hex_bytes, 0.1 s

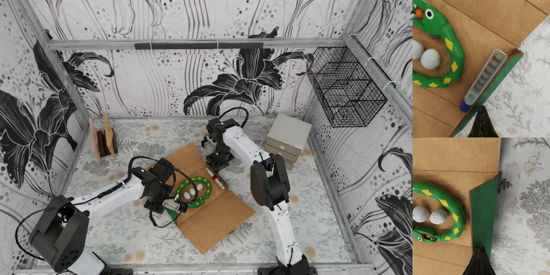R 40 840 505, -15 98 -11, 78 19 59, 0. L -160 845 360, 14 99 10, -39 15 -91, 0. Camera 910, 0 78 63, 100 0 0

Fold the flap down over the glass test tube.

800800800800800800FFF8048007FC806806805FFF
